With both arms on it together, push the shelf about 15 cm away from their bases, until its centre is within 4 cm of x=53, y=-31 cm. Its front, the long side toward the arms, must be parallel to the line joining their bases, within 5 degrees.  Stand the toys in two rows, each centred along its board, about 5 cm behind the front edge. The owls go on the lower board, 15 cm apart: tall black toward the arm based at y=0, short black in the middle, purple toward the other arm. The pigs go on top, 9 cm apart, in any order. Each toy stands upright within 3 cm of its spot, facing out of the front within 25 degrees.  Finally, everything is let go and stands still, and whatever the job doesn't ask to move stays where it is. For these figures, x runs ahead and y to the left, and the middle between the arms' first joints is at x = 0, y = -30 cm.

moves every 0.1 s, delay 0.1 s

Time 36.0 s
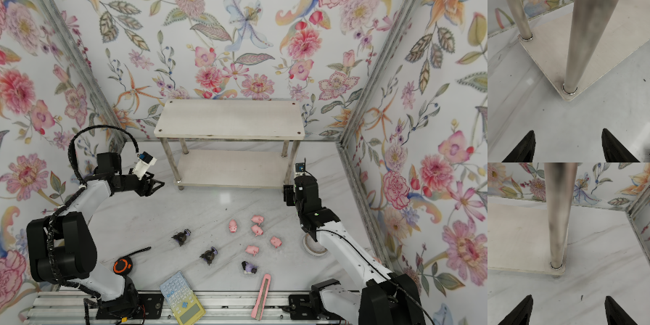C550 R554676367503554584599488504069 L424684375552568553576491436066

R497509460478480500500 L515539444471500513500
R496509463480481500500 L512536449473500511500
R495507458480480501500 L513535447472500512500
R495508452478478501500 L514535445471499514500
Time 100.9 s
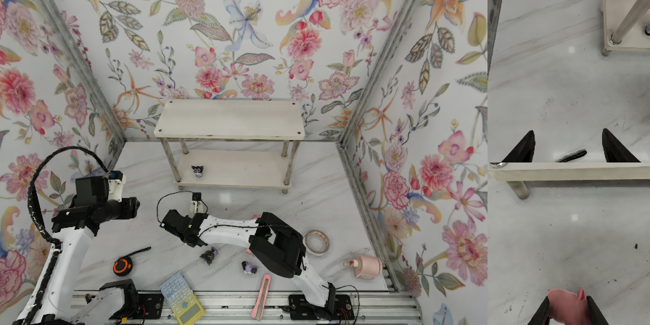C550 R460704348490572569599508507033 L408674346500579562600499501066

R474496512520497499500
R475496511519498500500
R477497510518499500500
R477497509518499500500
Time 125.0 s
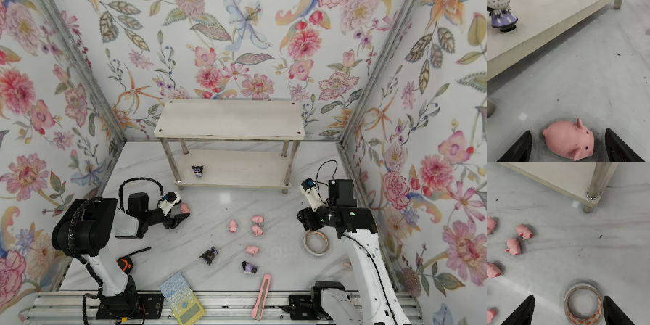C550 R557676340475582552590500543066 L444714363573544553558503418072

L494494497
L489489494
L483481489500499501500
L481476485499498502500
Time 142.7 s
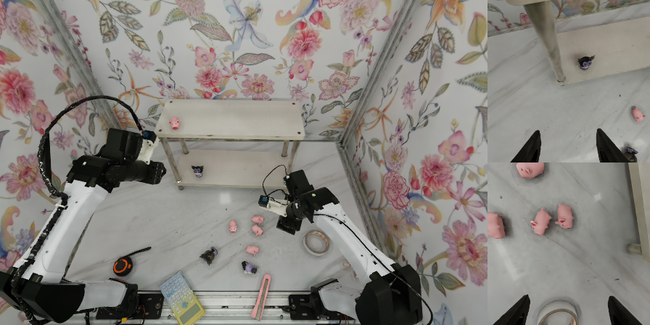C550 R538687341479594528528479593075 L434650359515578560597501475055

R494505497499488492500 L496514485501509499500
R494504497500487491500 L496517484501510498500
R492506496499485490500 L493527478499510499500
R494505496499488492500 L496518483500509499500
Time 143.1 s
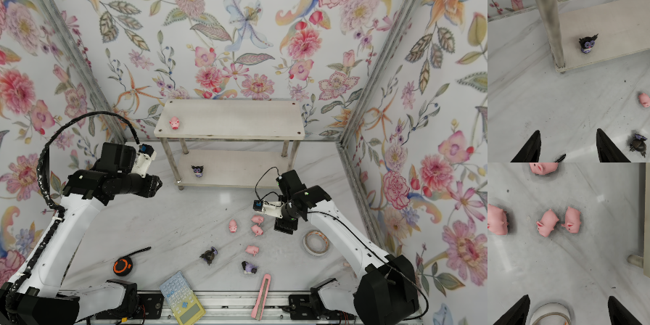C550 R535689340481595526515477596075 L430659353517581556596500470055

R495505497499488492500 L498517484501509498500
R495506496499487491500 L497519484501510498500
R492507496499485490500 L494528479499509498500
R495506496499488492500 L498518485500508499500
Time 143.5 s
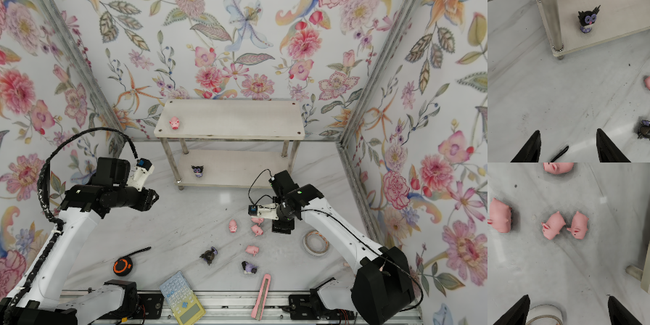C550 R532690340484596523502477597075 L427667347519583553594500466055

R494506496499486491500 L499518485501509498500
R492507496499484489500 L498521484501509498500
R492507496499485490500 L497520484501508498500
R492509494498483488500 L502509491501507498500
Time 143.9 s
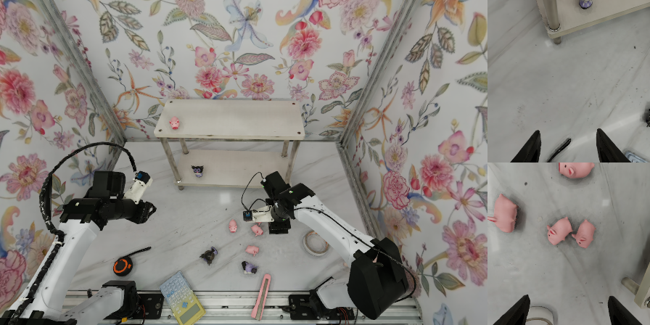C550 R528692340488597521486477596075 L424676341521584549593499462055

R492509494499481487500 L506498499503507498500
R488510494499477486500 L506496501503505497500
R488512494498476485500 L505496501502504497500
R489512494498476484500 L505497500502503497500
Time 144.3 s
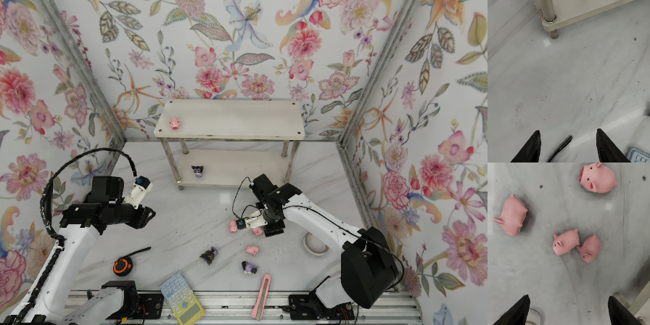C550 R523695339493598519466480592075 L424676340522584550591500459055

R490512494499475484500 L504497500502503497500
R492511493499476485500 L504498500501502498500
R495510493499479486500 L503498499
R496508495499482487500 L502500499
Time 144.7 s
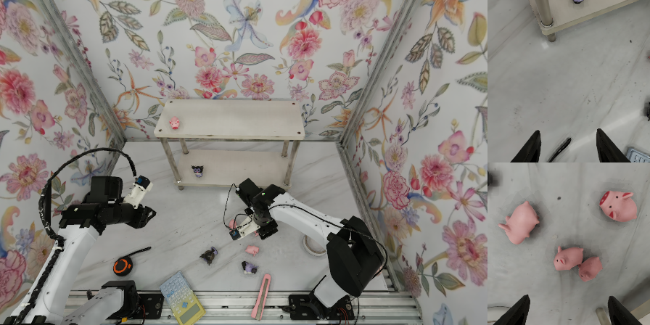C550 R518699338499598517444485581075 L425676341525583550591498458055

R500505495499488490500
R501505495499489490500
R502505494499489490500
R500506494498488490500
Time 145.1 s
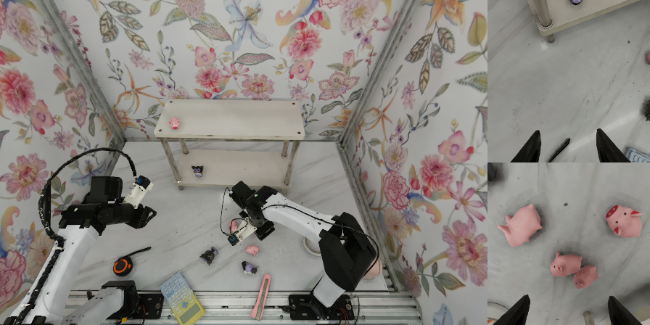C550 R515700338503598518434488574075 L425676341525583550590498457055

R500507493498488490500
R501506494498489490500
R504504494499492491500
R505503495499495493500
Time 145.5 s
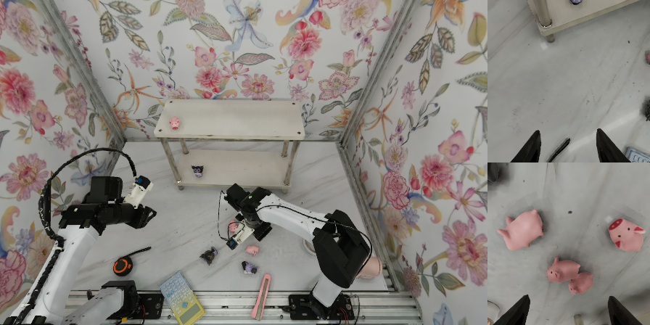C550 R513702338505598519427491568075 L425676341525583550590498457055

R507502495499497494500
R507502495498498494500
R507502495498498494500
R507502495498498494500
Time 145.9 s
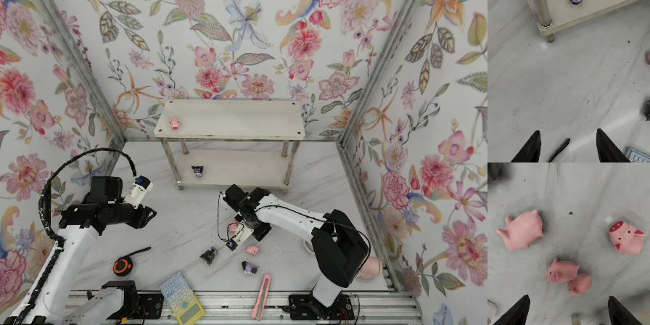C550 R513702338506598519426491567075 L425676340525583550590498457055

R506502495498498495500
R505501496499499496500
R504500498
R502500499
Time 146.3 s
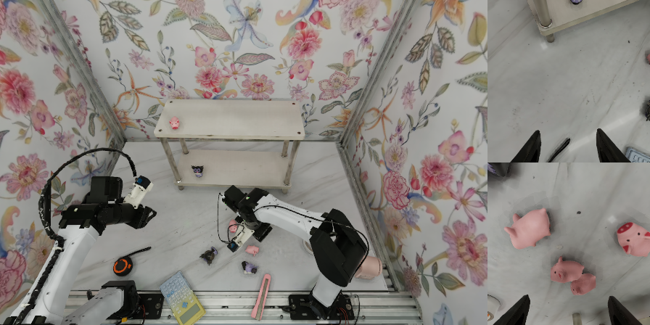C550 R515702337510598518425495566075 L425676340525583550590498457055

hold
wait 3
R502508504
R504516508499499499500
R505524510
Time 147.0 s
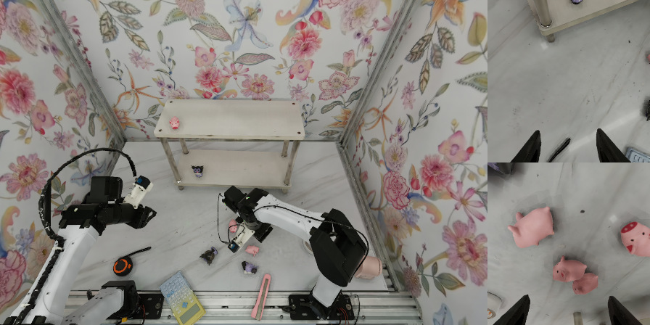C550 R515703337511598518424496565075 L425676341525583550590498457055

R507530510
R507529508
R505525507
R502520507
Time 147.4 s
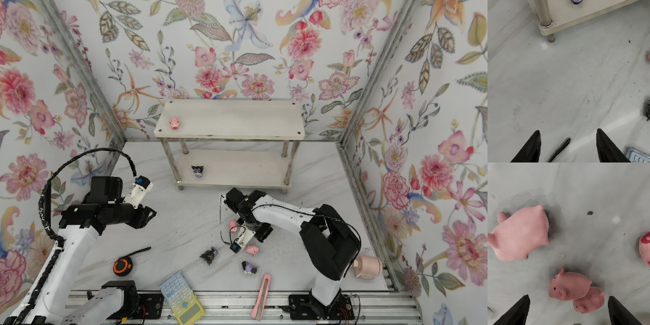C550 R516711339512598516424499565075 L425676341525583550591498457055

R502518506
R502514505
R503510503
R504507502500501500495
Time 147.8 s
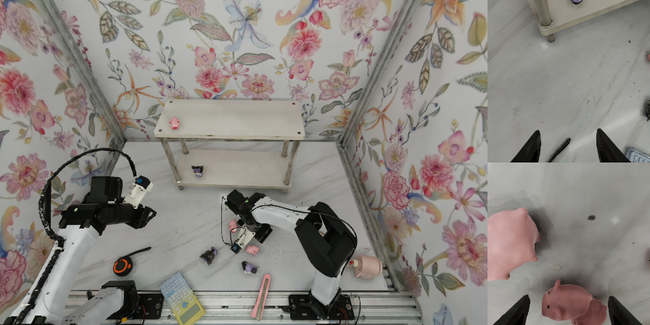C550 R516714340511598517423498564075 L425676341525583550591498457055

R505506501500501500495
R505505500500501500492
R505505500500501500492
R504504500499501500492
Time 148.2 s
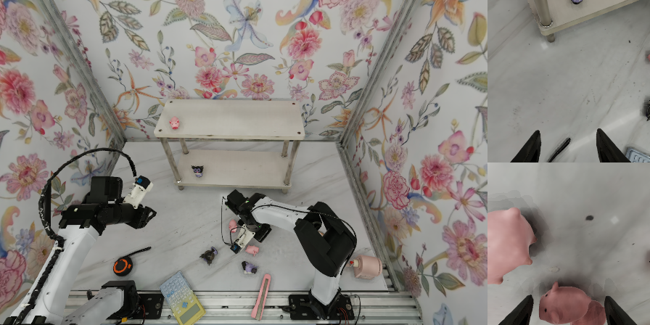C550 R517715340511598517424498565065 L425676341525583550591498457055

R502502500500501500492
R501501500500500500492
R500501499500500500492
R500500499500500500492
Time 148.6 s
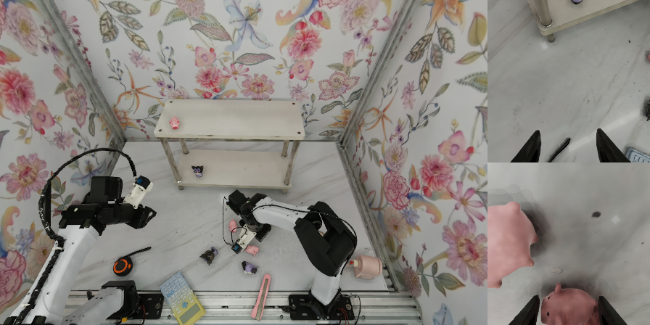C550 R517716340512598517424498565054 L425676340525583550591498457055

R500500500500500500492
R500500500500500500492
R500500500500500500492
R500500499500500500492
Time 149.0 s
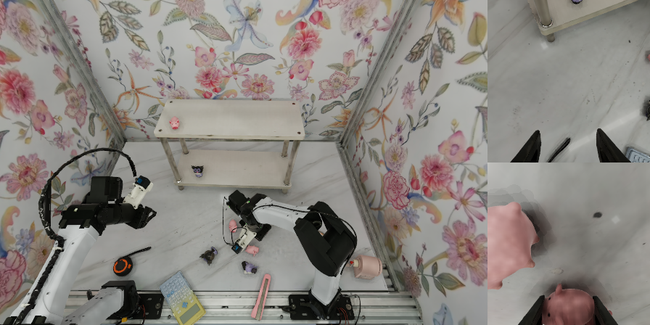C550 R517716340511598517424498565042 L425676340525583550591498457055

R500500499500500500492
R500500499500500500492
R500499500500500500495
R500499500500500500495
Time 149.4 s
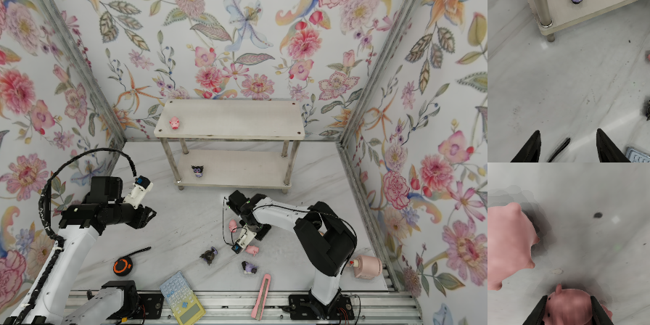C550 R517716340511598517424498565039 L425676340525583550591498457055

R500496500500500500506
R500492500
R499485500
R499477501
R498468502
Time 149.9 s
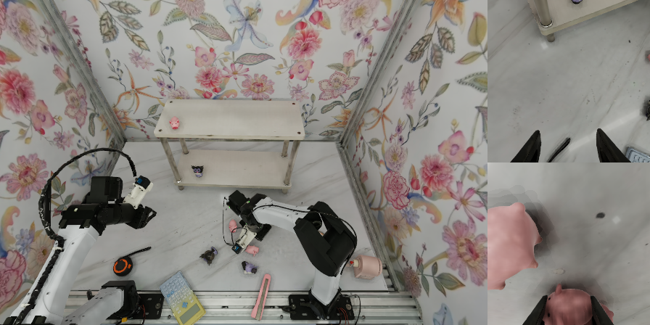C550 R518715340513598516424499565039 L425676340525583550591498457055

R497461502
R498467501
R500477499
R502487498
